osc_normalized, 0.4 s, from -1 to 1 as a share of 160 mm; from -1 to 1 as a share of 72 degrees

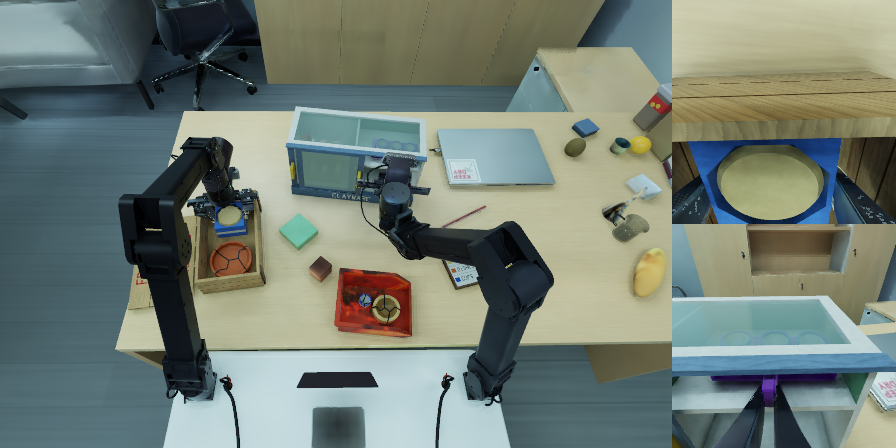R 484 -132 171, 98 -13 -11, -14 -99 -2, 8. L 407 293 47, -1 1 -100, 14 -99 -1, 76. Camera -113 30 866, 52 -2 -85, 0 -100 2

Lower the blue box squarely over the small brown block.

[0.099, -0.028, -0.010, 0.001, 0.001, 0.002, 1.00, 0.000, 0.000, 0.000, 0.000, 0.000, 0.000, -0.43]
